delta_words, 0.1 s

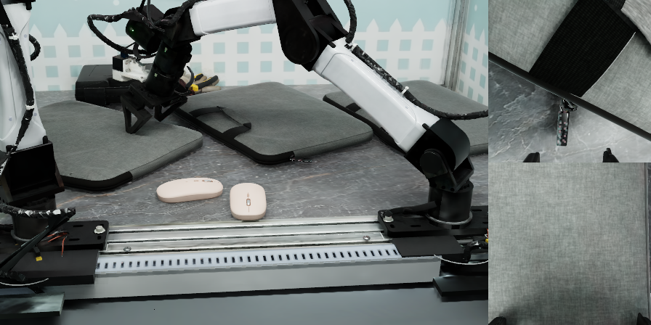R -196 458 1242, -39 88 27, 57 0 82, 78. L -458 455 1081, 7 97 23, 98 -3 -18, 40. Camera 502, 0 40 91, 100 0 0

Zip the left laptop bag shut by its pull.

R right 12 down 26 near 8 tipnear 3 tipright 4 L left 4 down 30 away 5 tipaway 1 cw 1 tipleft 1 close 1
